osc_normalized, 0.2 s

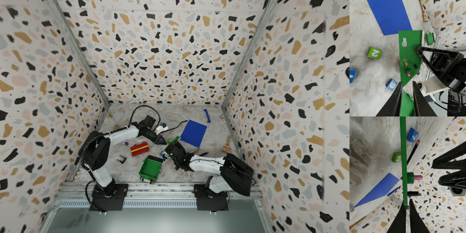R 275 -93 114, 89 5 -45, 33 60 73, 7. L 266 -12 114, -13 -76 -64, -62 -44 65, 22. Camera -133 -52 872, 64 -3 -76, 0 -100 4

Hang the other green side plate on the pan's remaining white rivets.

[0.000, 0.000, 0.000, 0.000, 0.000, 0.000, 0.99, 0.002, 0.001, 0.000, 0.000, 0.000, 0.000, 0.54]
